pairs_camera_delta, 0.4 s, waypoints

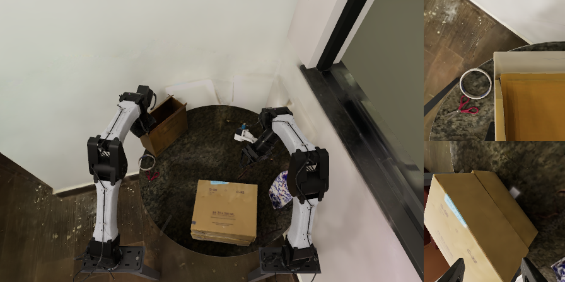R 131 88 980, -51 69 51, 63 -11 77, 56. L -297 -36 1104, -16 42 90, 66 -63 41, 3. Camera 1114, 2 -53 -85

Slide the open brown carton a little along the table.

R: position x=+0 y=+0 z=+0 rotation rx=-0.1 ry=-0.3 rz=-0.1 grip=+1 | L: position x=+30 y=-5 z=+3 rotation rx=+0.3 ry=-1.0 rz=-1.7 grip=-3
